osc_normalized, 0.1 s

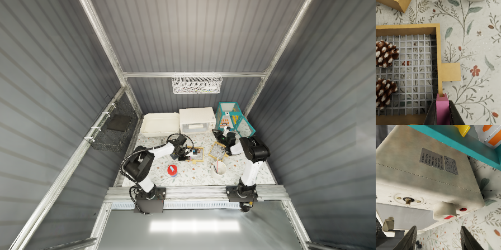R 447 -183 97, 86 47 -21, 2 -44 -90, 54. L 227 45 54, -6 -52 -85, -99 11 0, 12. Camera -115 49 882, 63 0 -77, -1 -100 -1

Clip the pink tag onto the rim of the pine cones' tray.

[0.000, 0.000, 0.000, 0.000, 0.000, 0.000, -0.17, 0.002, 0.001, -0.013, 0.000, 0.000, 0.000, 1.00]
